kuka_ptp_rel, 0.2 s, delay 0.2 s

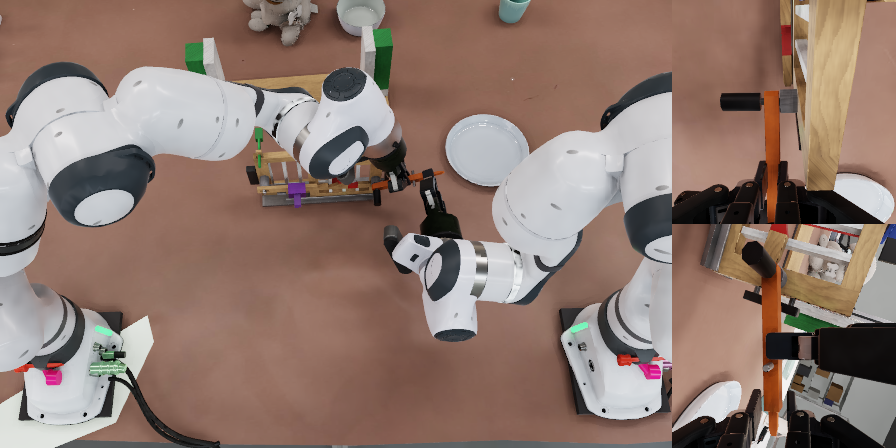R joints 72 14 8 -153 -98 104 57, 298 -184 126, 97 5 -24, 21 36 91, 25. L joints -62 32 -4 -106 -15 157 -144, 309 -133 114, 3 -35 -94, 100 5 1, 12. Camera -298 -1 1232, 41 1 -91, -1 -100 -1

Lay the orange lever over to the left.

R: PTP_REL {A1 -0.09, A2 0.04, A3 -0.07, A4 0.01, A5 -0.17, A6 0.05, A7 0.04}
R: GRIP(25.1)
L: GRIP(0.0)
